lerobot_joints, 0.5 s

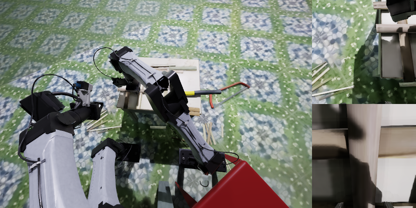R joints 46 148 135 -78 0 -43, 338 157 20, -1 -2 -100, 100 0 -1, 39. L joints 45 46 34 -46 24 38, 196 299 125, 63 5 -78, 2 -100 -4, 37. Camera 60 -3 560, 34 7 -94, 9 -99 -4
{"right_j1.pos": 46.4, "right_j2.pos": 148.4, "right_j3.pos": 134.5, "right_j4.pos": -77.5, "right_j5.pos": 0.0, "right_j6.pos": -43.5, "right_grip.pos": 43, "left_j1.pos": 44.7, "left_j2.pos": 46.3, "left_j3.pos": 33.8, "left_j4.pos": -45.9, "left_j5.pos": 24.1, "left_j6.pos": 37.7, "left_grip.pos": 40}

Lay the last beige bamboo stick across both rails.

{"right_j1.pos": 36.2, "right_j2.pos": 133.9, "right_j3.pos": 126.1, "right_j4.pos": -71.5, "right_j5.pos": -3.5, "right_j6.pos": -54.9, "right_grip.pos": 43, "left_j1.pos": 44.7, "left_j2.pos": 46.3, "left_j3.pos": 33.8, "left_j4.pos": -45.9, "left_j5.pos": 24.1, "left_j6.pos": 37.7, "left_grip.pos": 41}
